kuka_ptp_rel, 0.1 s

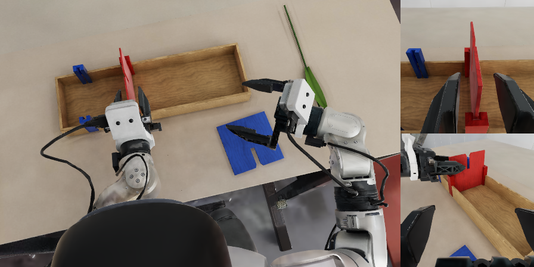R joints -7 -39 -12 -6 32 13 65, 278 -131 114, 43 88 -20, 90 -44 -2, 81. L joints -19 13 -37 -26 -28 34 56, 339 60 86, 98 5 -21, 5 -100 -1, 31. Camera 70 -32 682, 28 -4 -96, -14 -99 0

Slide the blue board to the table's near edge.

L: PTP_REL {A1 1.66, A2 0.25, A3 -1.05, A4 -3.09, A5 0.22, A6 1.15, A7 1.68}
L: GRIP(32.4)
